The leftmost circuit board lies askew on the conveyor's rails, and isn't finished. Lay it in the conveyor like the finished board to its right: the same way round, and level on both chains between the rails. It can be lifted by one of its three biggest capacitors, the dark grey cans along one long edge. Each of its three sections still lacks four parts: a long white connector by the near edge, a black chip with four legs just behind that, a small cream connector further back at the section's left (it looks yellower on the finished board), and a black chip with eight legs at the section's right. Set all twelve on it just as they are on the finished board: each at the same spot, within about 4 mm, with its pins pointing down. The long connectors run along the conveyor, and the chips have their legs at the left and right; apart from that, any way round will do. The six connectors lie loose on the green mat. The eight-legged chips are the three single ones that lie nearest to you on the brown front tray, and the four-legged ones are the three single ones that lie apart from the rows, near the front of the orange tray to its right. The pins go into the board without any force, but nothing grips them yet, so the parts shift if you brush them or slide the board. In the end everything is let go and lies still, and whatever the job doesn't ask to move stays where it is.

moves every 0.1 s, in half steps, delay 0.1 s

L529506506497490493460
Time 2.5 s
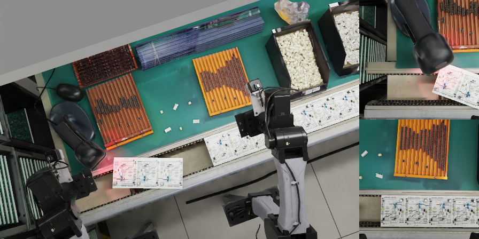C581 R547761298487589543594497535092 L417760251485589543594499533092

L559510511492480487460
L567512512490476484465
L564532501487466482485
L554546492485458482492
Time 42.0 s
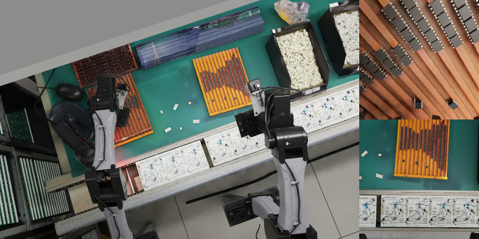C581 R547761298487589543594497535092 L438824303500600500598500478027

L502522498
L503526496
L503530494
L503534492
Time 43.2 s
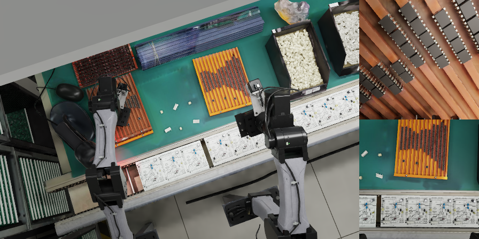C581 R547761298487589543594497535092 L437828304500600501597500477027

L503510492
L503506496
L503504496
L502504498
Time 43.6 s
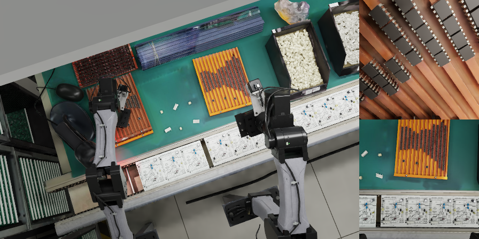C581 R547761298487589543594497535092 L438830303500600500597500477027

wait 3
L500502498500500500495
L500502498500500500495
L500502500500500502492
L500502500500500502492
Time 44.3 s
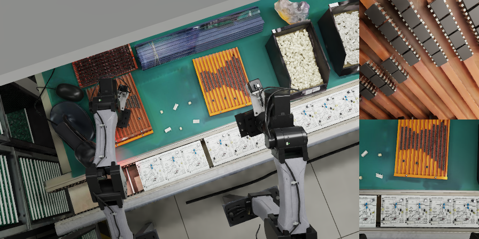C581 R547761298487589543594497535092 L438830303501600499597499477021

L498502500500500502492
L494500499500500502493
L494500499499500504494
L494502501499500504495
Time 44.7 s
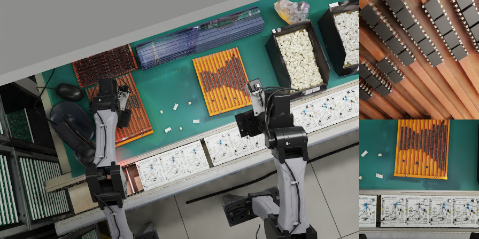C581 R547761298487589543594497535092 L439830303502600499597497477010

L494502501499500504495
L494500501499500504495
L494500501499500504495
L494502501
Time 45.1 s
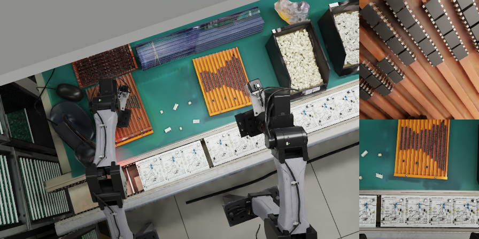C581 R547761298487589543594497535092 L439830303502600499597498477005

L493452503499500504506
L495402505
L519396481500492500500
L542406446501484496500
L557434413493478493500
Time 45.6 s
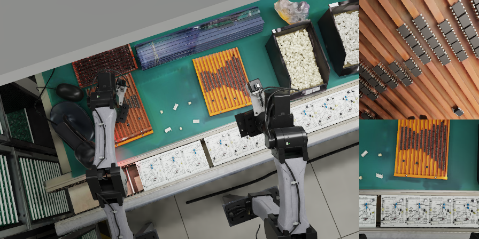C581 R547761298487589543594497535092 L437823305498600501598502479006

L571444414499474492500
L575448428509470493500
L573462432513466494500
L553462467517472494500
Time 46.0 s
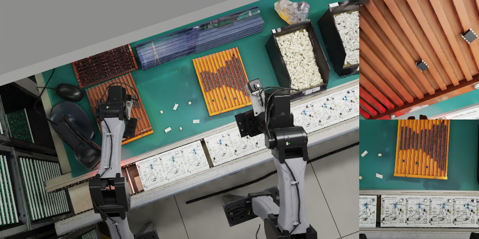C581 R547761298487589543594497535092 L445822289498600491599501488006

L552468475519470493500
L555472472519468493500
L566478449517464492500
L557468468517472492500
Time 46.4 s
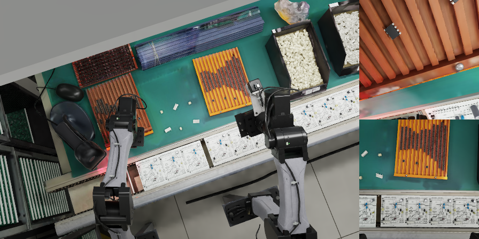C581 R547761298487589543594497535092 L451825281497600491600503501006

L557470472519470493500
L557476468520468491500
L566484447516464490500
L556476466516472490500
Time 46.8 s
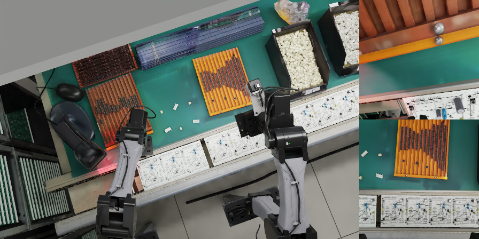C581 R547761298487589543594497535092 L458827273496600493599504513006

L557478472516470490500
L555482472516468490500
L554484465514472490500
L551488469514478490500
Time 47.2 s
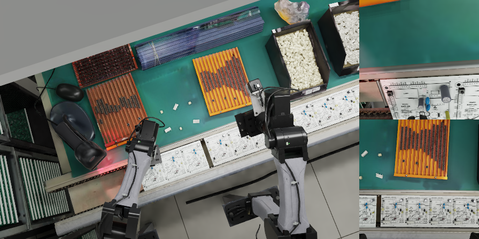C581 R547761298487589543594497535092 L465829265496600494597505524006

L543492480514482488500
L537494483514484488500
L532488491512488488500
L528486500512490488500
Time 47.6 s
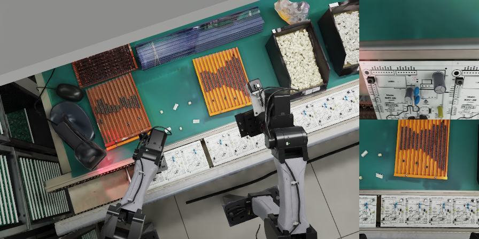C581 R547761298487589543594497535092 L468833260496600494595506530006

L525486508512494488500
L521488505512496490500
L522492503510496489500
L520492501508496489500
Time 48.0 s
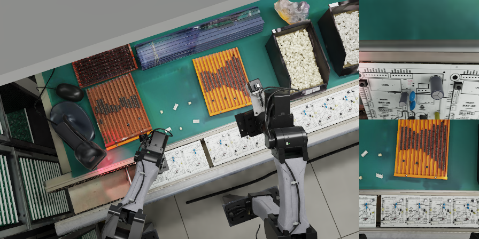C581 R547761298487589543594497535092 L469834260496600496594505532006

L520494503508498489500
L518496501505498491500
L518494501505498491500
L518492499503498490500
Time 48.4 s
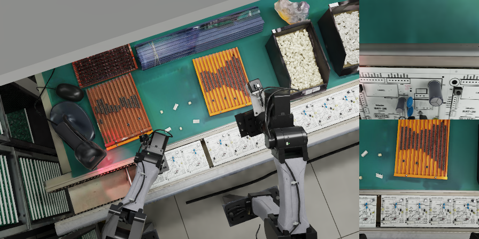C581 R547761298487589543594497535092 L469836261497600498594504533006

L518490499503498490500
L517490496501498490500
L517490494501498492500
L517490494501498492500
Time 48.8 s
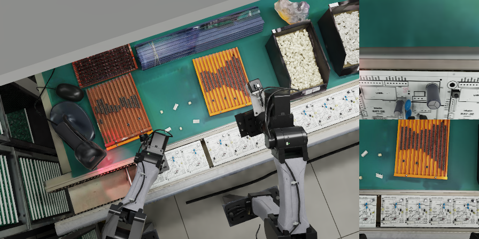C581 R547761298487589543594497535092 L470836261497600499594503533006

L517488494501498492500
L512488498501498492500
L510488499503498494500
L506488501
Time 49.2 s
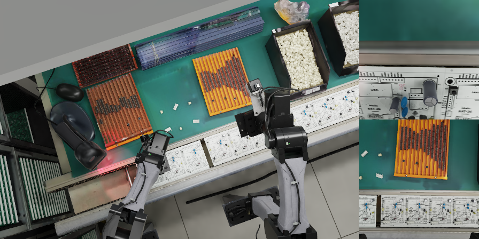C581 R547761298487589543594497535092 L471836260498600498594502534006

L504490503
L502492502
hold
hold
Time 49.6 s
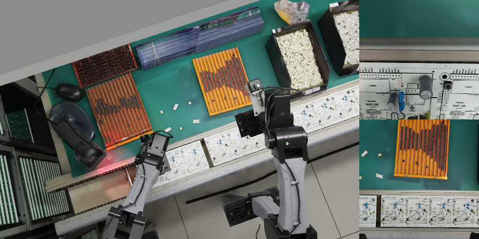C581 R547761298487589543594497535092 L472835261500600500594500534006

hold
L500504500
L502510500
L502516500
L502522500
L502526500
L502524500
L502522502
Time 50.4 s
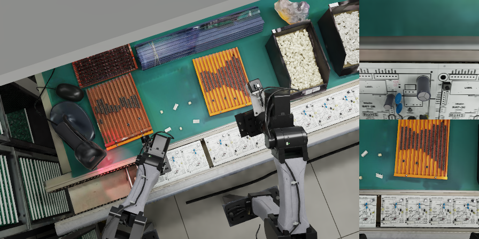C581 R547761298487589543594497535092 L472836260500600501594500534006

L500518502
L500518500
L498518498
L498518498
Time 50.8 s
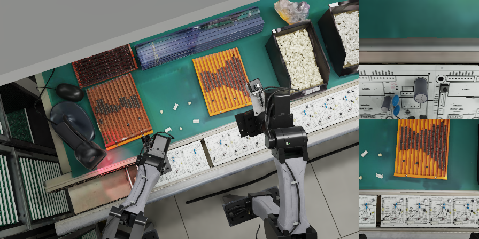C581 R547761298487589543594497535092 L472836261500600502594499534006

L498518498
L499516496
L498508498
hold
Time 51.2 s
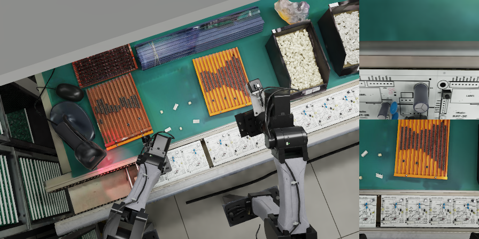C581 R547761298487589543594497535092 L472838260500600500594500534006

hold
hold
L500500500500500500514
L500500500500500500510
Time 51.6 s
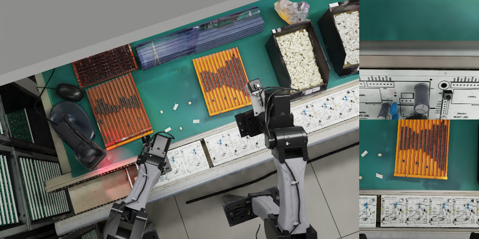C581 R547761298487589543594497535092 L472838260500600500594500534008

L500500500500500500506
hold
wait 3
L499450506
L498402512
